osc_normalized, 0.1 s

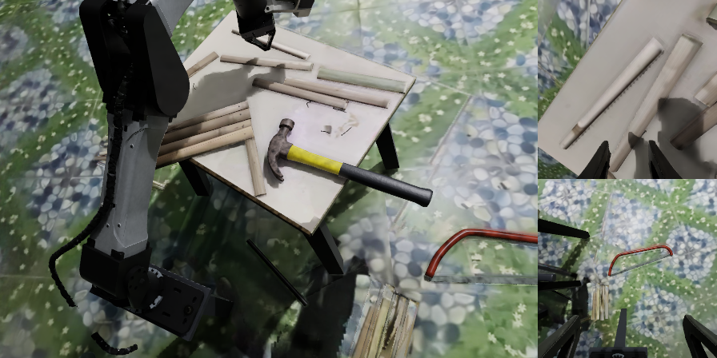R 278 -354 299, 46 0 -89, -1 -100 -1, 93. L 536 294 61, 18 0 -98, -86 -48 -16, 36. Camera 56 0 547, 33 30 -89, 36 -91 -17

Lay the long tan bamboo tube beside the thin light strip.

[0.000, 0.000, 0.000, 0.000, 0.000, 0.000, -1.00, -0.018, -0.002, -0.029, 0.048, 0.032, -0.165, 0.24]
